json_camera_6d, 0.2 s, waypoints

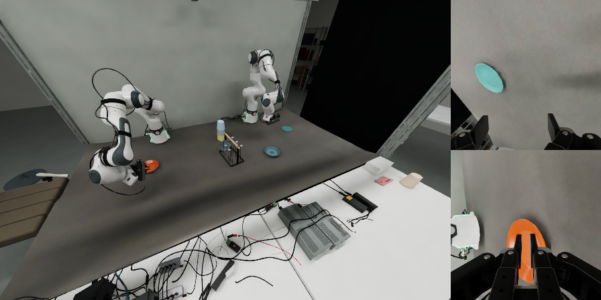R -550 128 1013, 17 0 99, 8 100 -2, 13. L 496 -289 1473, 45 29 84, -87 35 34, 78. Camera 828, 0 -78 -62
{"right": {"position": [-0.550, 0.128, 1.013], "rotation": [0.983, -0.079, -0.166, 0.077, 0.997, -0.017], "gripper": 0.013}, "left": {"position": [0.496, -0.289, 1.473], "rotation": [0.192, 0.891, -0.412, -0.874, 0.346, 0.342], "gripper": 0.078}}

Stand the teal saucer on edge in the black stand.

{"right": {"position": [-0.616, 0.159, 1.013], "rotation": [0.992, 0.065, -0.111, -0.064, 0.998, 0.007], "gripper": 0.013}, "left": {"position": [0.575, -0.276, 1.505], "rotation": [0.505, 0.660, -0.557, -0.650, 0.715, 0.258], "gripper": 0.078}}
